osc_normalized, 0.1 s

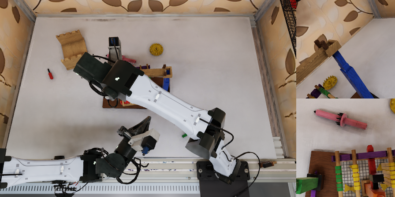R 319 82 243, 63 5 -77, 6 -100 -2, 10. L 154 -16 228, 83 -56 -6, -51 -70 -50, 0. Camera 7 -18 856, 33 0 -94, 0 -100 0

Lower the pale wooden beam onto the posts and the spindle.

[0.000, 0.002, -0.008, 0.000, 0.000, 0.000, 1.00, 0.000, 0.000, 0.000, 0.000, 0.000, 0.000, 1.00]
